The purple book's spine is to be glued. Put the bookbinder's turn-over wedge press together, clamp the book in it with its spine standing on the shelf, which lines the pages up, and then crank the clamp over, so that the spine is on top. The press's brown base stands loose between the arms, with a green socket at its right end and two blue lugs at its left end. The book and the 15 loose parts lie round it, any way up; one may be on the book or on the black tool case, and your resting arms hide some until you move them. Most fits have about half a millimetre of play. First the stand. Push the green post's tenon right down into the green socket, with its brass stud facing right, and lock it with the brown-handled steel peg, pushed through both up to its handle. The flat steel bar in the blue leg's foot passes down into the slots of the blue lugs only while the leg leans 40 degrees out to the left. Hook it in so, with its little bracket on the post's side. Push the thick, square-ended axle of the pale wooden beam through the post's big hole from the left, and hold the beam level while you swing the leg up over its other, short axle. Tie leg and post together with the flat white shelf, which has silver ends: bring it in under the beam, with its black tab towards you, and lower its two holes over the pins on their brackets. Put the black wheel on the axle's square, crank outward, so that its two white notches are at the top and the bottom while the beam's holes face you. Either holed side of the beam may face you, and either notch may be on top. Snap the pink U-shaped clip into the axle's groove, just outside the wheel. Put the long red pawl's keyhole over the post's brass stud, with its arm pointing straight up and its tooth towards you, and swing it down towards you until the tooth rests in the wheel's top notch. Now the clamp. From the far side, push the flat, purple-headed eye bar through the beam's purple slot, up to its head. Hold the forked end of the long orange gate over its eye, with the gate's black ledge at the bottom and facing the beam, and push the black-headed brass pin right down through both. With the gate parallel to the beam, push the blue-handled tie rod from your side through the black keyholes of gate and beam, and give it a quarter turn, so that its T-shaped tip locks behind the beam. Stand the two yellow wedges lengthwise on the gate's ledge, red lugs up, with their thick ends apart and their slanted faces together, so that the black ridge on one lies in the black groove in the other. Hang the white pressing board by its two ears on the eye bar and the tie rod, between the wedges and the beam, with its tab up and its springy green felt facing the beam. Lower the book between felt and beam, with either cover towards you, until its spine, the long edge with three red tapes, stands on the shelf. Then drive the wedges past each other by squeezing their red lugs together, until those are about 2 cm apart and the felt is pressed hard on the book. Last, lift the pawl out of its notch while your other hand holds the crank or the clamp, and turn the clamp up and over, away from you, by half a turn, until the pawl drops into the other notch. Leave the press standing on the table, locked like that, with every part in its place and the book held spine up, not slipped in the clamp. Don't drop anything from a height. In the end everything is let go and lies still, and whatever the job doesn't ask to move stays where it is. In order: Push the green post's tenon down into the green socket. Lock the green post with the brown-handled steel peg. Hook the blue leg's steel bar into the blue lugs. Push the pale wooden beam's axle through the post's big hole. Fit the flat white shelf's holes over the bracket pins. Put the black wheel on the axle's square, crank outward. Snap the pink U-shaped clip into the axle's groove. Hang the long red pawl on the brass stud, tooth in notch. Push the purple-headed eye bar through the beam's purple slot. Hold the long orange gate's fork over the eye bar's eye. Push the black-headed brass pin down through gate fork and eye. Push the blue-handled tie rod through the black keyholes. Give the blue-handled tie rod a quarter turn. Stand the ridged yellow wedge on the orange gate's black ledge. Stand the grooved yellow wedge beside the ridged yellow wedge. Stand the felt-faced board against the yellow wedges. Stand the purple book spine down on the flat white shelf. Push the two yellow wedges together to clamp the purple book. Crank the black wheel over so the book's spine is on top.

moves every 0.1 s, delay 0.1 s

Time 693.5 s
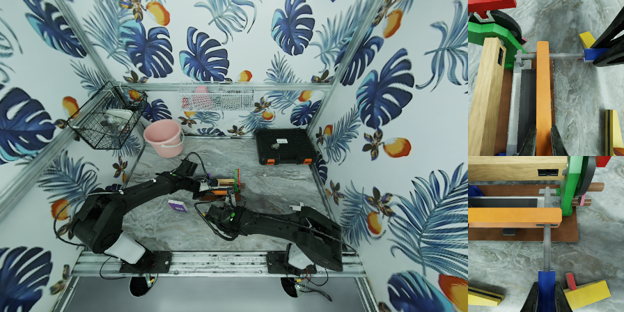C552 R495685319498576565600502500016 L473681336568573507500510401014

R499499510
R499499510
R499500507
R499501505
R498501504
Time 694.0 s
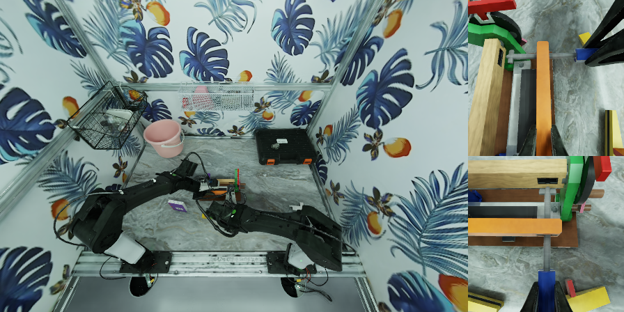C552 R495685321498576565600502501016 L473681336568573507500510401014

R498501503
R498501503
R498501503
R499501503
hold
hold
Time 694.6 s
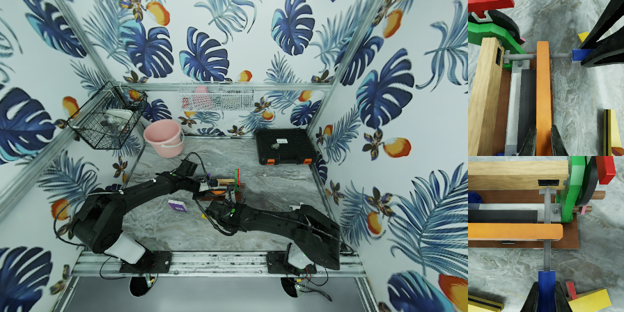C552 R495685322499576564600502500016 L473681335568573506499509400014

hold
hold
R500500501501501499490
R499500503502502499490
R499500503502502499490
hold
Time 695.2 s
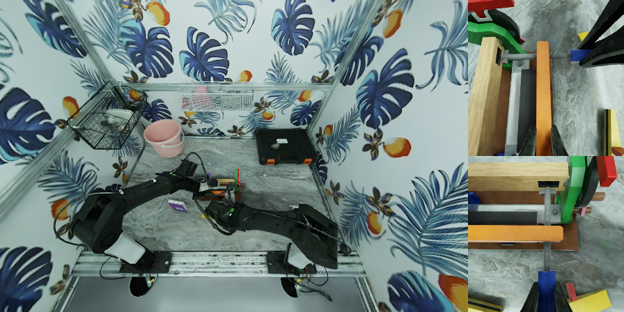C552 R495685323501576565600500499016 L473681335567574507499510400014

R500500501501502500490
R500500502
R501499502
R501499502
R501499503
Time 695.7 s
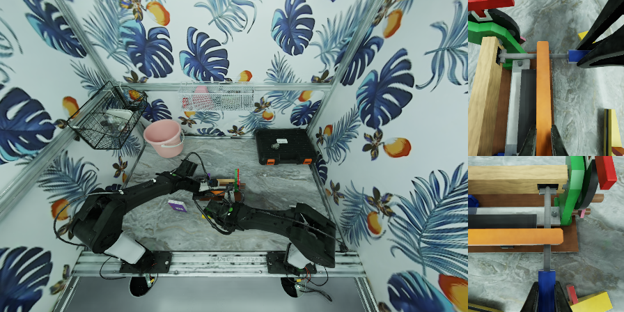C552 R495685323502575566600500498016 L473681335567573507499510400014

R501499504
R501499505
R501499505
R500500506
R500500506
R500500507
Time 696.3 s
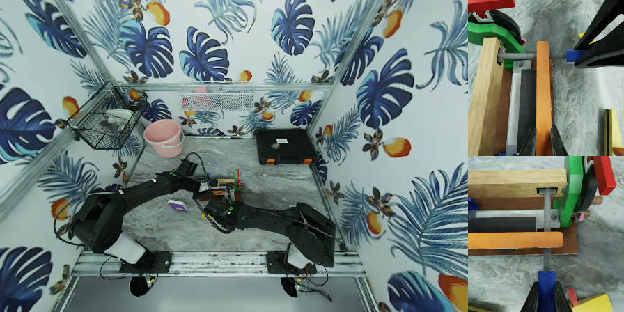C552 R495685324502575566600500497016 L473681335568573507499510401014

R500499507
R501499506
R500500505
R500500504
R500500503
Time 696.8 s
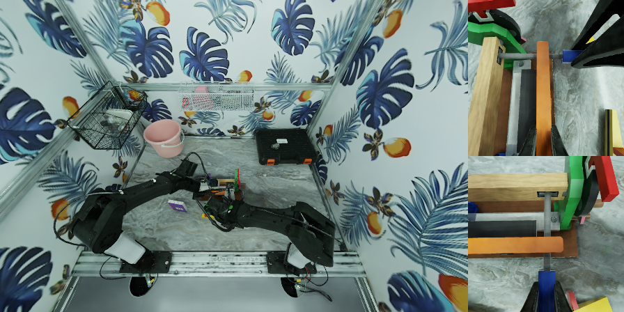C552 R495685325502575566600500497016 L473681335568573507499510401014

R500500503
R500500503
R500500503
R500500502
hold
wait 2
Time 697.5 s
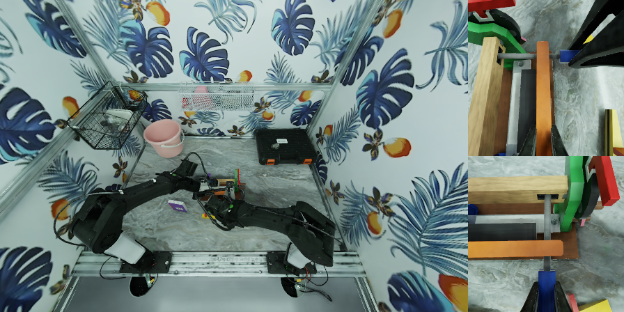C552 R495685326502575566600500497016 L473681336568573507500510401014

R501499500499499499490 L500500499498500500490
R501498501498498499490 L500499499498499499490
R501497501497498499490 L500499500497499498490
R501497501496497500490 L501499500496499498490
R501497501497498500490 L502499499497500498490
R501498501497498500490 L501499499497500498490
R500498501498498500490
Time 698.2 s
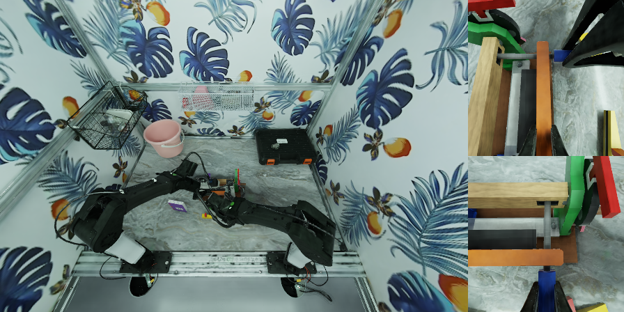C552 R495684328501576564600499498016 L473681335568573506500508400014

R500498502
R500498502
R500498502
R499498503
R499499504
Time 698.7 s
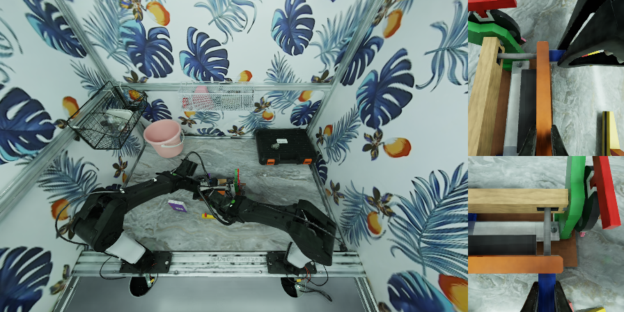C552 R495684330501577564600500499016 L473681335569572505501507400014

R499499503
hold
L501499498
L501499498
L501499498
L501499498
hold
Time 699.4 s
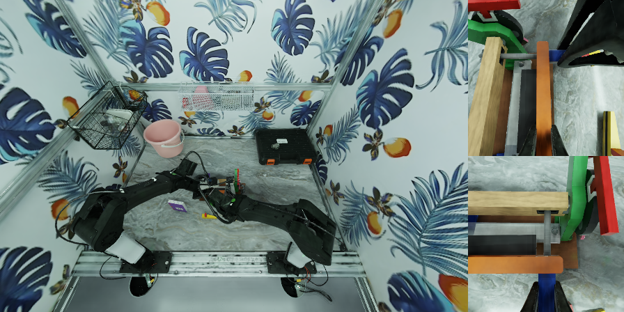C552 R495683330500577563600500500016 L473681336569572506501506400014

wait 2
R500500500500500502490
R500500500500500505490
R500500500500499511490
R500500500500498517490
R499500499501498520490 L501500498
R499500499501498521490 L501500498
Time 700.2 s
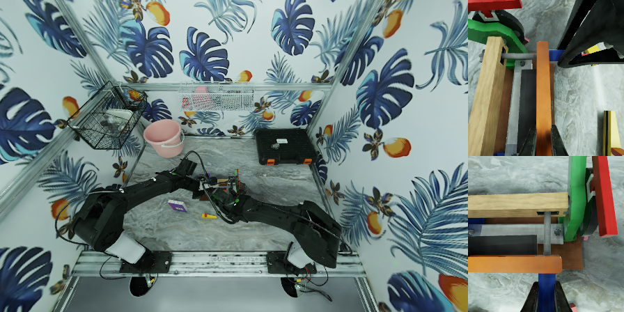C552 R495683331489577563599513501016 L472681336569572506502506400014

R499500499501498521490 L501500498
R499499499501498522490
R499499499501498522490
R499499499501498522490
R499499499501498522490
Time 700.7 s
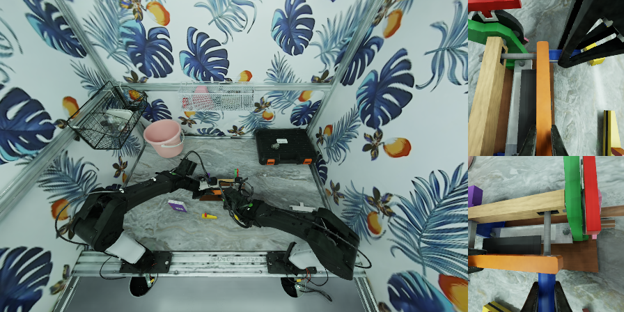C552 R495684330468571563593538504016 L472681336569572506501507400014

R499499499501498522490
R498499499500498522490
R498499499500498523490
R498499499500498523490
R498499498500498523490
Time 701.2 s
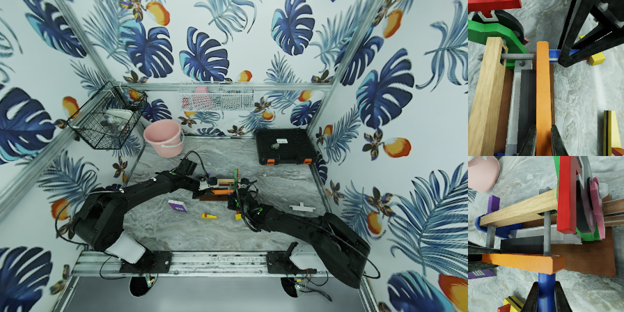C552 R494684331449560562579561507016 L472681336569573506502507400014

R498499498500499517490
R499499498500499510490
R499499498500500506490
R499499498500500504490
R499500498500500503490
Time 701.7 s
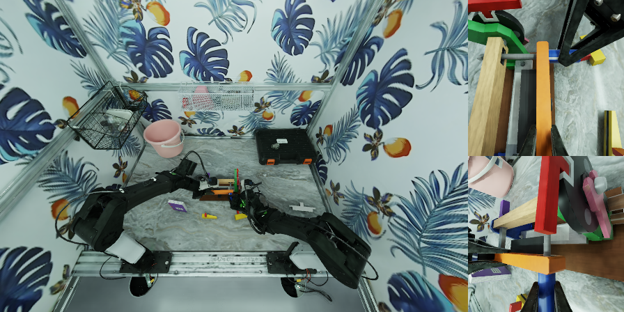C552 R494684331441554561571570508016 L472681336569572506502507400014

R499500498
R499500498
hold
hold
hold
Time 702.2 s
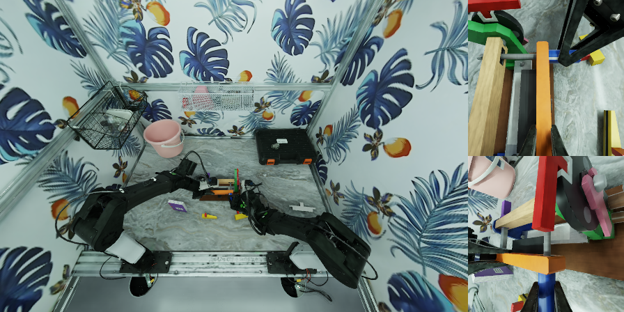C552 R494684330440552561570571507016 L472681336569572506501507400014

hold
R499499499500500500514
hold
R499499499500500500518
R499500499500499500507 L496503505502497503490
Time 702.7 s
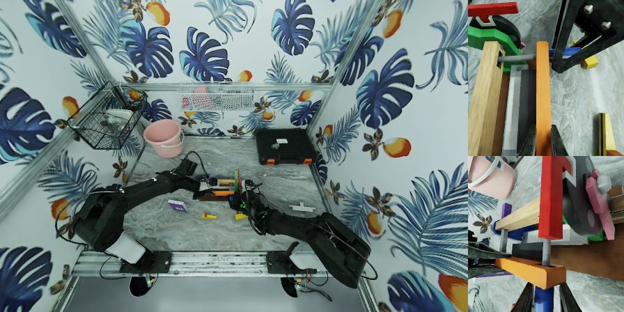C552 R494684331441552562570572507031 L474680334571571503499505400014

R499500498 L496503506502497503490
R499500498 L496503506502497503490
R499500498 L496503505502497503490
L496503505502497503490
R499499499500500496507 L496503505501497503490
R499499499500500492507 L496502505501498503490
R499499500500501487500 L496502505501498503490
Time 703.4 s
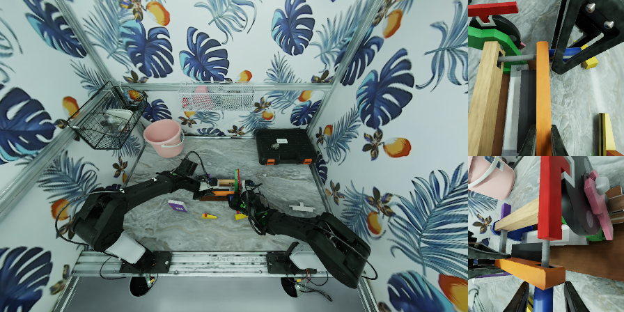C552 R495685330442554561571570506041 L474680334571571503499505400014

R498496502501501483500 L497502505501498502490
R500496502502501480500 L497501504501498502490
R504500501501502478500 L498501504
R507504500500503476500 L498501503
R508506500499503475500 L499500503
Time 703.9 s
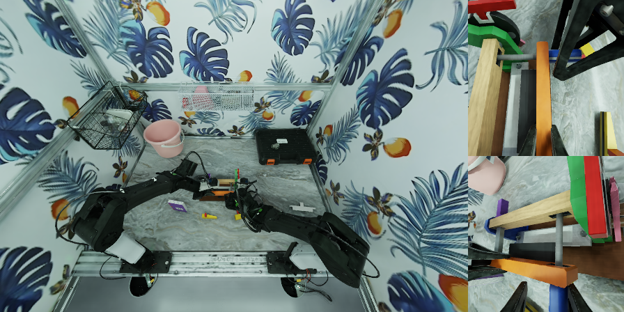C552 R492682331453562562583556506041 L473681335569572504500506400014

R509507500499503474500 L499500503
R509506499499503474500 L499499502
R510505498499503474500 L500499502
R510504498500503474500 L500499502
R511503498500503474500 L500499502
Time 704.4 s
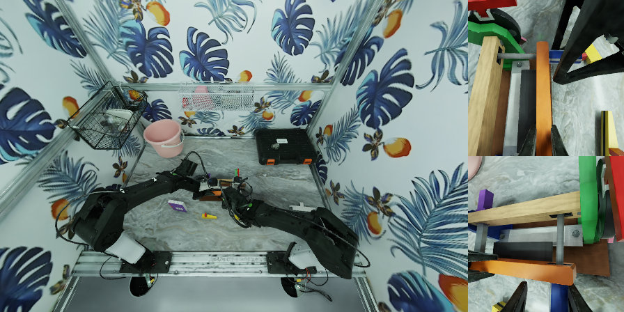C552 R492683331472573563594533504041 L473681335569573504500506400014

R511503499500503474500 L500499502
R511502499500503475500
R511501499500503475500
R512500498500503481500
R511499498500502486500
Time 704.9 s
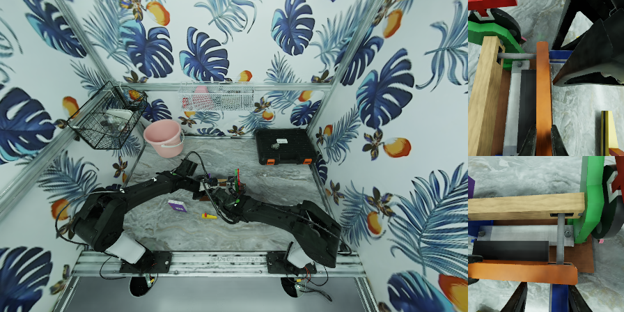C552 R492684331492578563600509502041 L473681335569573505500506400014

R511498498501502491500
R508498499501502493500
R505497500501501494500
R504497500501501495500
R503497500501501497500
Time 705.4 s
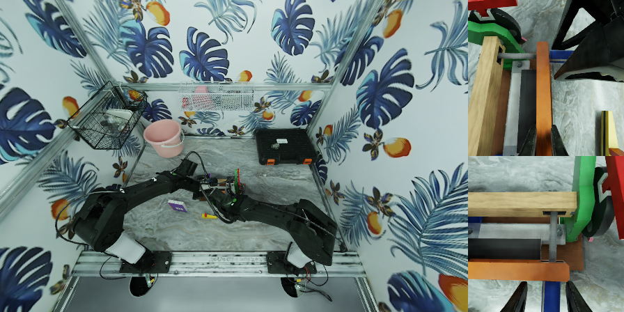C552 R494684331497578563600503501041 L473681335569573505500506400014

R503499499
R502500499
hold
hold
hold
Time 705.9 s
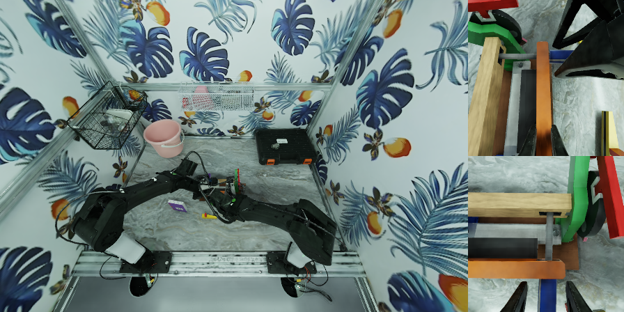C552 R495684330500577563600500500041 L473681335569572505500506400014

hold
R500499500499500497500
R500499499499501494500
R501499499499502491495
R503501498499502489495
R507502497499502488494
R508501497499503488500
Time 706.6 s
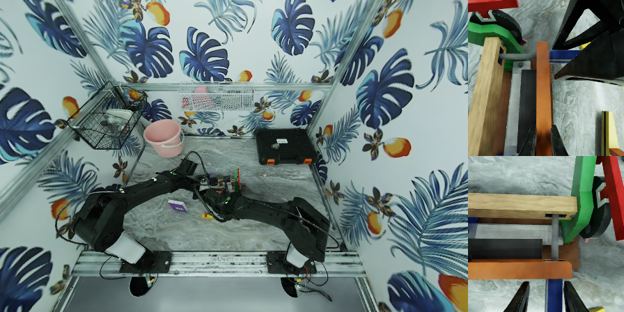C552 R494683330507578563600492499035 L473681335569572505500506400014

R508501497499502491500
R507501498499502494500
R507501498499501496500
R505501499
R504501500
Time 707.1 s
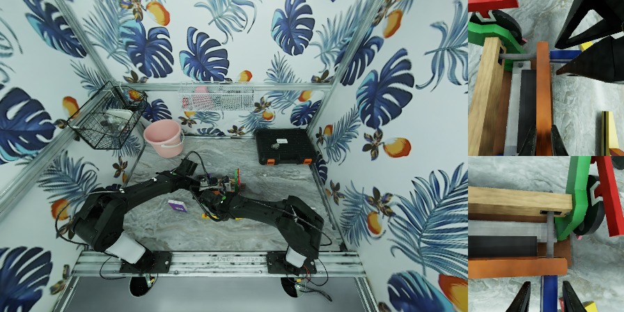C552 R495683330513577562599486498034 L473681335569572505500506400014

R503501500
R502501500
R502501500
hold
hold
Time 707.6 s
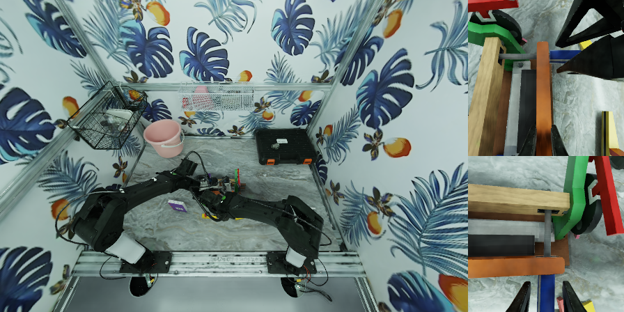C552 R496683330514577562599484498034 L473681335569572505500506400014

hold
R500500501500500500466
R500500501500500500466
R500500501500500500484
R500500500500500500484
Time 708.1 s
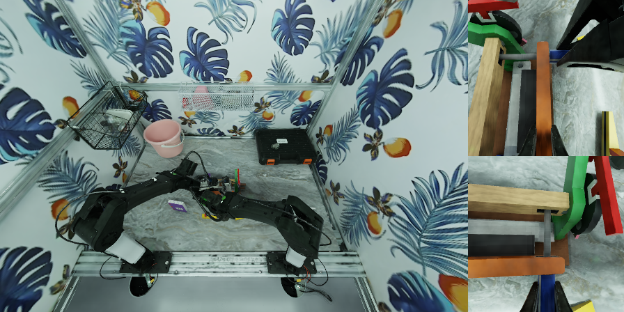C552 R496683330514577562599484498016 L473681335569572505500507400014

R500500500500500500484
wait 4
R500500501500500503490
R500500501500500505490
R500500501500499511490
R499500501500498517490
R499499500500498521490
R499499501499497522490
R499499500499497522490
R498499500499497522490
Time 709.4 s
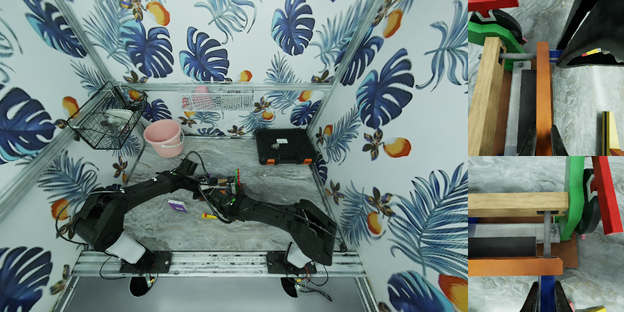C552 R495683330496578562600507498016 L473681335569572505500507400014

R498499500500497521490
R498499500500496521490
R498499500500496522490
R498499500500496522490
R498499500500496522490
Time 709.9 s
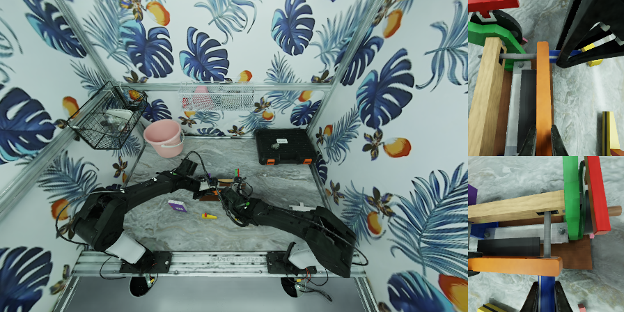C552 R495683330474574562595532501016 L473681335569572505500507400014

R498499500501496522490
R498499499501497522490
R498498499501497523490
R498498499500497523490
R498498499500497523490
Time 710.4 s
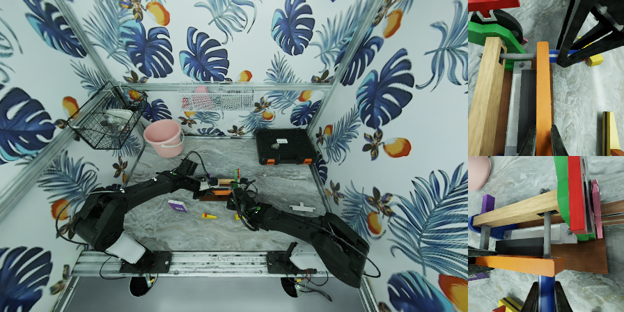C552 R495684330455564562584554504016 L473681336569572505500507400014

R498498499500497523490
R498498498500497524490
R499498498500497524490
R499498498500497524490
R499498498500497517490
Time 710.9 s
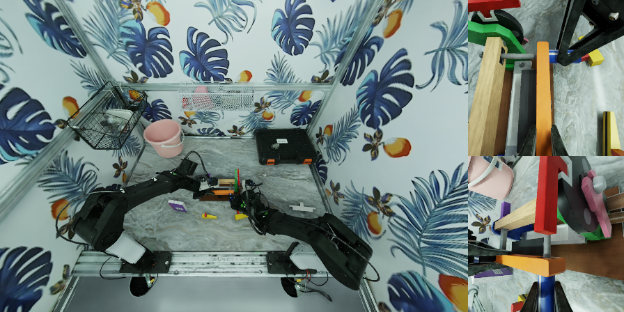C552 R495684331438550561566575506016 L473681336569572505501507400014

R499498498499498511490
R500498497499498506490
R500499497499498504490
R500499497500498504490
R500499497500499503490
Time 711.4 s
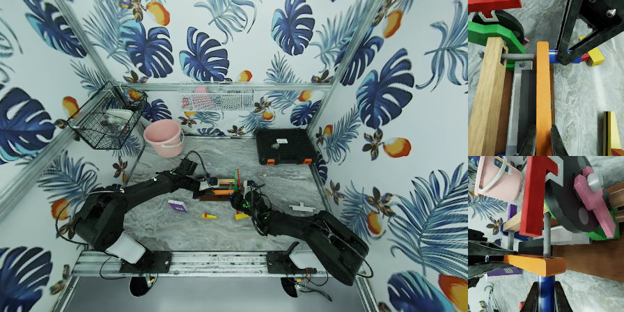C552 R494683331434546560561579506016 L473681336569572505501507400014

R500500497
R500500498
hold
hold
hold
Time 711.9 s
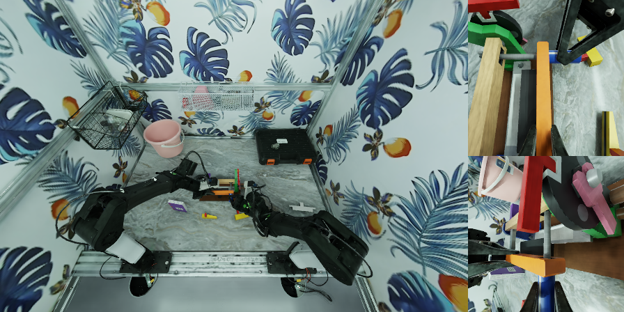C552 R494683330433544560559581506016 L473681335569572505500506400014

hold
R499500498 L500500499
R499500497 L500500499501501501490
R499500496 L501501498
R499500495 L501501497502502501490
R500500496 L501501497
R500500497 L501501497
R500500497 L501500498
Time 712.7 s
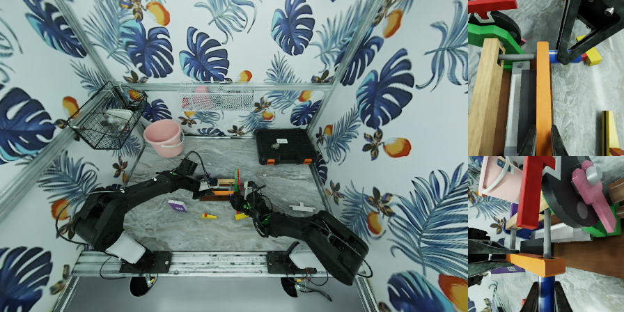C552 R495683330433544560559581506016 L473681335569572504499507400014

R500500497 L500500498
R500499498 L500500498
R500499498
hold
hold
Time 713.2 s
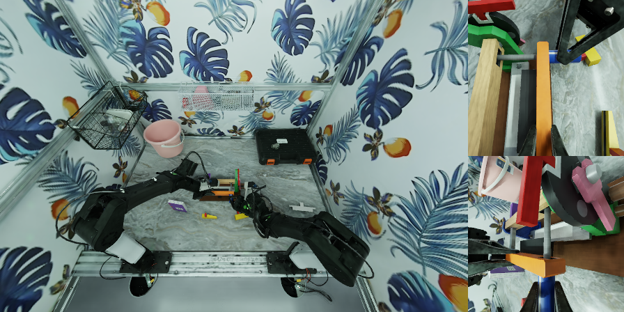C552 R495683329434544560559580506016 L473681335569572504498507400014

hold
hold
hold
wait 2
R499500500500500500519
R499500500500500500519
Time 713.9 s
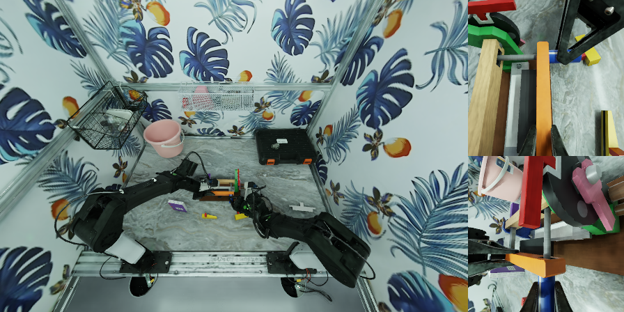C552 R495683329434544560559580506018 L473681335569573505498508400014

R499500501500500500516
R499498501
R499497501
R499497501
R499497502
R499498501
R499497501
R499498501
R499498501
R499498501
R499498501
R499498501
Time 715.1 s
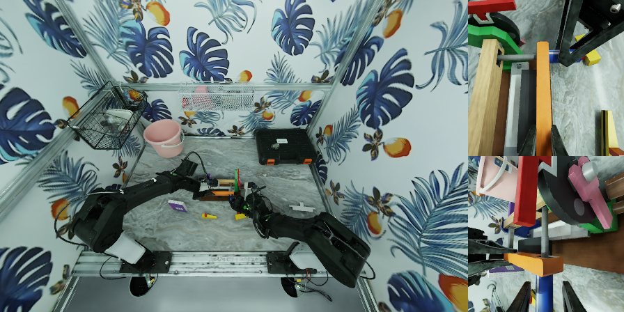C552 R495684329434545560559580505034 L473681335569573505498508400014

hold
hold
hold
R502498498 L500501500500500500514
R505497496
R507496493 L500501500500500500518
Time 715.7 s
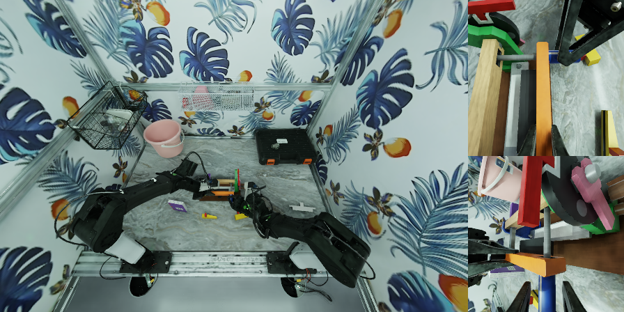C552 R495683329433544561559581506034 L473681334569573504498508400027

R510497491 L500500501500500500506
R513501488497500498500 L500497501500500500508
R515503486497500497500 L499494501500500500505
R518502483496500497500 L499490501
R520504480496500496500 L498486503
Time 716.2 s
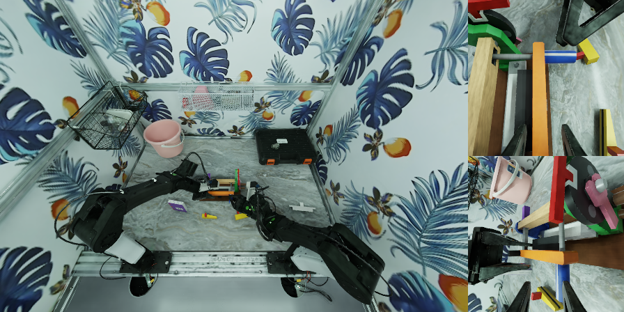C552 R497677326432539562556582509034 L473681334568573503497507400037

R517509484495500496500 L498481504
R512515489494500495500 L499478506
R509520493493500495500 L499477506
R507519494494499495500 L498477506
R506516495495499496500 L497480504
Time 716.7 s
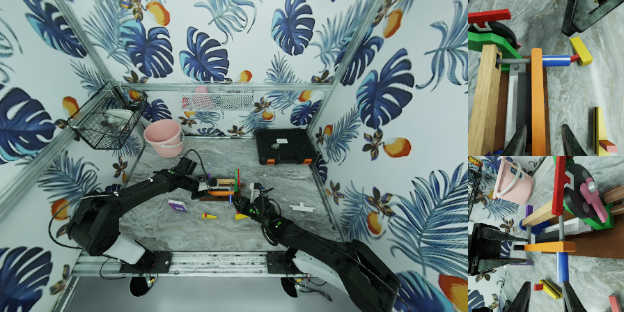C552 R500675324433540562557582508034 L472676333568573503496507400037

R505515495496499496500 L496481503501499500500
R504512495497499497500 L496483502500499501500
R503508496498500498500 L497485501500499502500
R502504498 L497487501500498503500
L496490499500498505500
